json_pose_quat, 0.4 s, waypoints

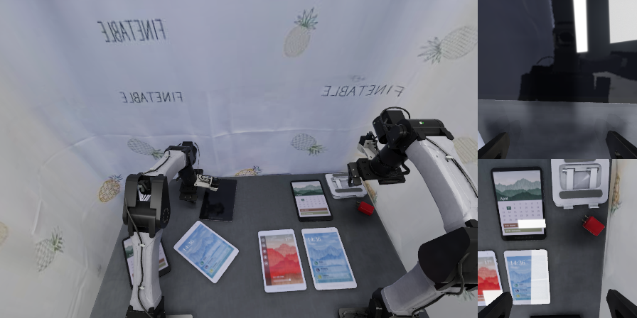R 325 -327 241, 19 -1 -98, -1 -100 1, 91. L 461 243 26, 5 -8 -100, -99 13 -6, 92. Camera -76 54 812, 67 0 -74, -3 -100 -3
{"right": {"position": [0.325, -0.327, 0.241], "rotation": [0.007, 0.995, -0.002, 0.097], "gripper": 0.091}, "left": {"position": [0.461, 0.243, 0.026], "rotation": [0.007, 0.658, -0.752, 0.048], "gripper": 0.092}}

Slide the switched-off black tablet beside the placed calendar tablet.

{"right": {"position": [0.329, -0.324, 0.247], "rotation": [0.004, 0.994, 0.001, 0.112], "gripper": 0.092}, "left": {"position": [0.448, 0.234, 0.015], "rotation": [0.037, 0.658, -0.751, 0.030]}}
